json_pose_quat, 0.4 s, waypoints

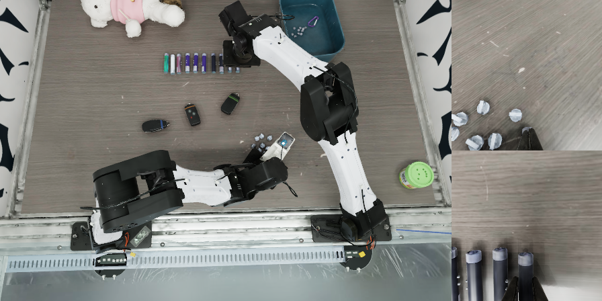R 490 -34 17, 32 9 -94, 0 -100 -9, 13. L 196 -126 19, 58 -52 -62, -67 -74 -1, 2. Camera -44 26 861, 29 -2 -96, -3 -100 1
{"right": {"position": [0.490, -0.034, 0.017], "rotation": [0.045, -0.986, 0.007, -0.163], "gripper": 0.013}, "left": {"position": [0.196, -0.126, 0.019], "rotation": [0.153, 0.839, -0.327, 0.407], "gripper": 0.002}}

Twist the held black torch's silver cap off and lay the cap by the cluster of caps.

{"right": {"position": [0.490, -0.036, 0.012], "rotation": [0.041, -0.986, 0.011, -0.162], "gripper": 0.000}, "left": {"position": [0.193, -0.119, 0.009], "rotation": [0.143, 0.845, -0.332, 0.395], "gripper": 0.000}}
